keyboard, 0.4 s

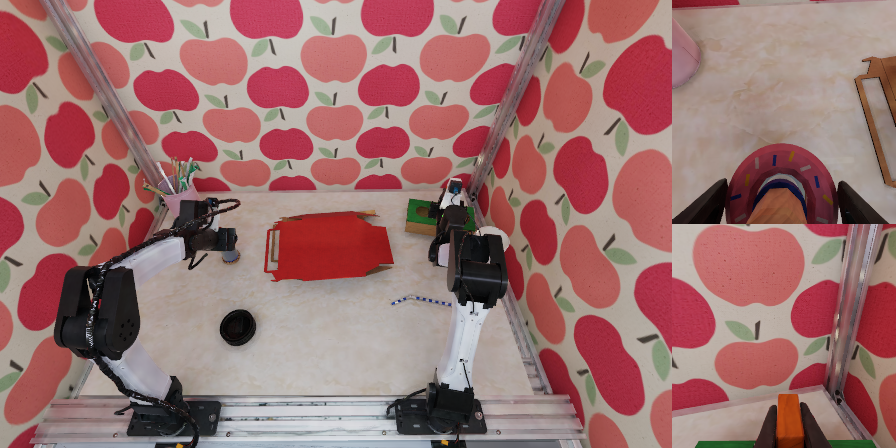R 333 700 719, 22 -4 97, 97 -1 -22, 14. L -356 757 593, 5 76 65, 100 0 -7, 73. Camera 861, -1 76 65, 100 2 0

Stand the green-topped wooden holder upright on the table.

R> f31 w3 k2 j1 x14 L> x5
